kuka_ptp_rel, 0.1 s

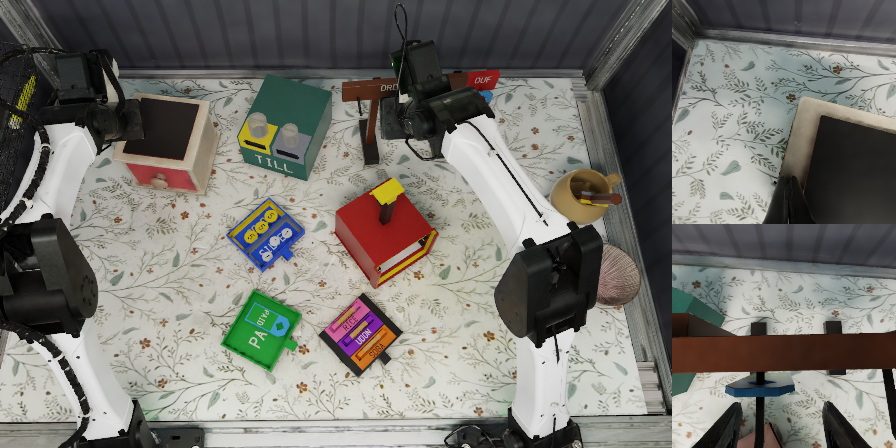R joints 20 124 117 -48 10 13, 528 -133 176, 58 4 -82, 8 -100 0, 54. L joints 6 123 104 -34 -1 0, 559 374 124, 59 9 -80, 13 -99 -2, 0. Camera 1 2 928, 40 -1 -92, -1 -100 1

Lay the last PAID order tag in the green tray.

R: PTP_REL {A1 0.16, A2 1.31, A3 1.94, A4 -0.99, A5 0.21, A6 0.29}
L: PTP_REL {A1 -0.50, A2 -0.23, A3 -0.35, A4 0.11, A5 -0.53, A6 -0.71}
